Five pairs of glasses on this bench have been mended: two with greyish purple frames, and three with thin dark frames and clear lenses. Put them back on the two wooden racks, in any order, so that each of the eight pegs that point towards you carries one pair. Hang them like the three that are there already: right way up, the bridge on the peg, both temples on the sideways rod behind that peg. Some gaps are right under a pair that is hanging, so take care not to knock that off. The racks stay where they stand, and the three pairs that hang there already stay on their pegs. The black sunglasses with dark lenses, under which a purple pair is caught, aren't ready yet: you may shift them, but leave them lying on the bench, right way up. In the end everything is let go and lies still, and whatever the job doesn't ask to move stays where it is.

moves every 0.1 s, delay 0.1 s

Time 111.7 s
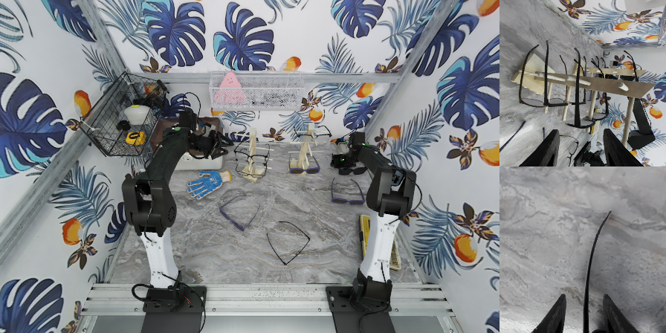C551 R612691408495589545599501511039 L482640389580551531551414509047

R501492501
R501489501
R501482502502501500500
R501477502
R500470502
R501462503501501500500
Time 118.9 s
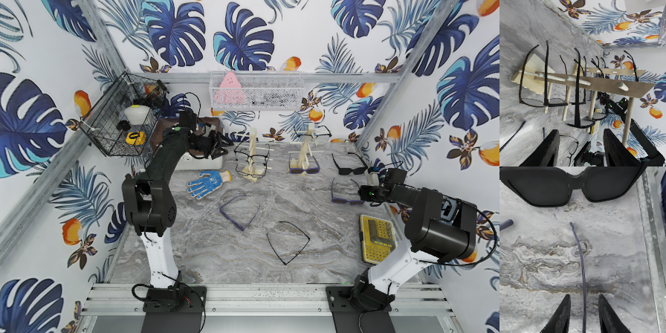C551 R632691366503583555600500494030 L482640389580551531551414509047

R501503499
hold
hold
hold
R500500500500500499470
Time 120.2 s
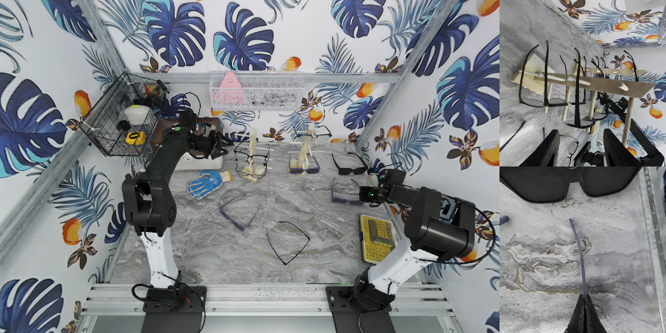C551 R633692366503584554600501493003 L482640389580551531551414509047

R499446503503499499498
R491448500504498500498
R483460494503497503498
R469480487503496506498
R456494485504494509498
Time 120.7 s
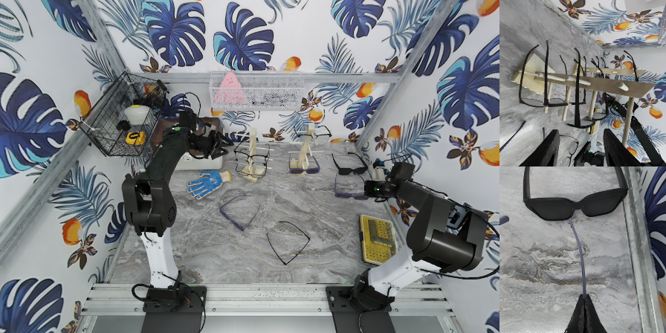C551 R631679365503582557600501493003 L482640389580551531551414509047

R463497489503495508498
R465493494506495507498
R466489498509495506498
R457491494509494507498
R467489499508495505498
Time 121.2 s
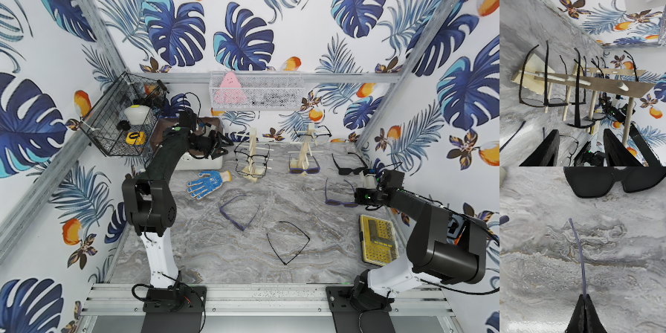C551 R615685357492583556599510499003 L482640389580551531551414509047

R468486503508496503498
R466485504508497502498
R459487501507497501498
R458483504505498497498
R461478508503500494498
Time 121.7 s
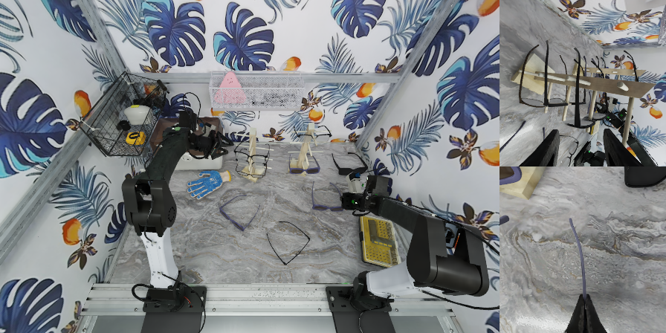C551 R599685355485581557599513506003 L482640389580551531551414509047

R472477511503502493498
R476484510500503492498
R479490510498504491498
R485492508498504492498
R489503506498504494498
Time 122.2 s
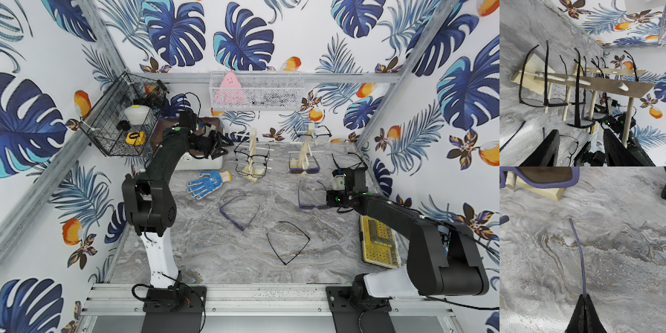C551 R585683357491583555599504510003 L482640389580551531551414509047

R498510503499504495498
R499512504500504496498
R498511505501502497498
R498508505502501498498
R500506506503501499498
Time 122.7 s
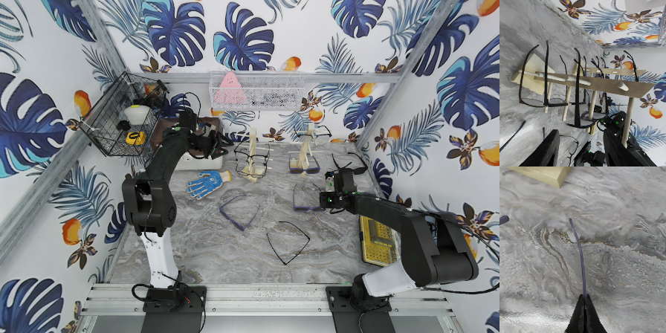C551 R585689357496586552600500507003 L482640389580551531551414509047

R500504506504501500498
R499504506503500500498
R499503506503500500498
R499503506503500500498
R499502504
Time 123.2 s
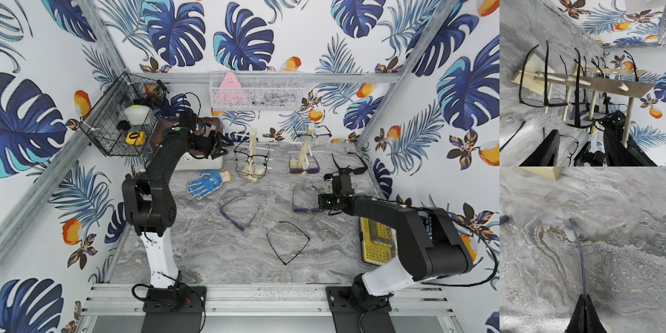C551 R585692357497585553600500506003 L482640389580551531551414509047

R500501503
hold
hold
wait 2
R500499500500500499537
R500500500500500499537
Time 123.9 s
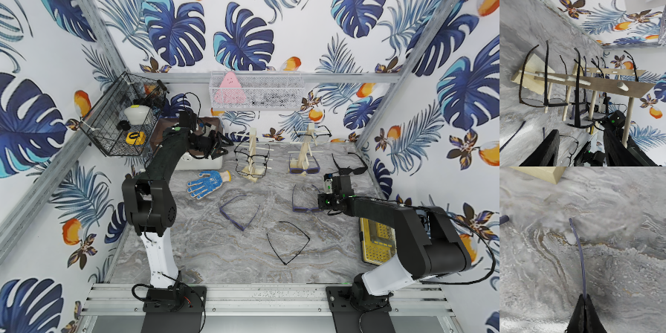C551 R585692358496584554600500506014 L482640389580551531551414509047

R500499500500500499524
hold
hold
hold
R499494502501500500500
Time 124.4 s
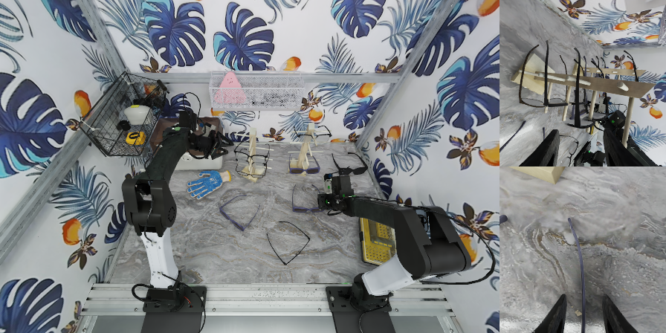C551 R585692358497584554600499506038 L482640389580551531551414509047

R499489504503500501500
R500481504
R500473505503500501500
R500462505503500501500
R500454506504500502500
R501460503502500508500
R502469499499500513500
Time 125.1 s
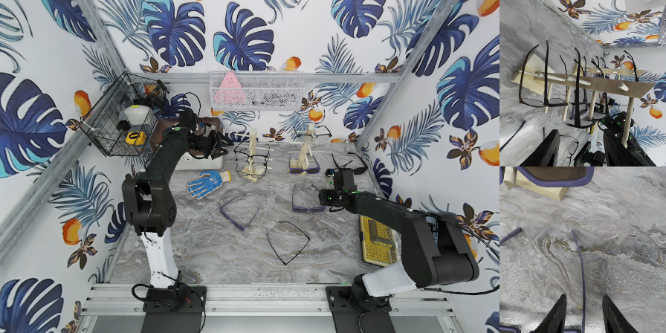C551 R584682360496582557600500506038 L482640389580551531551414509047

R503483496495499520500
R502490495493499525500
R499491495493498529500
R495491496494497531500
R493490496494496532496
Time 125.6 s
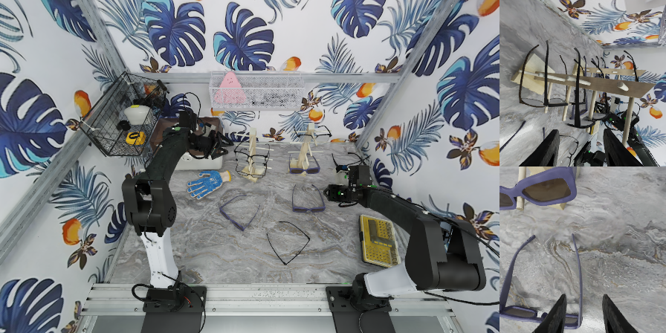C551 R588680359477583551597526503038 L482640389580551531551414509047

R492488497495496532500
R491484498496496532500
R492482498497496532500
R492482497497496532500
R494482497497496532500
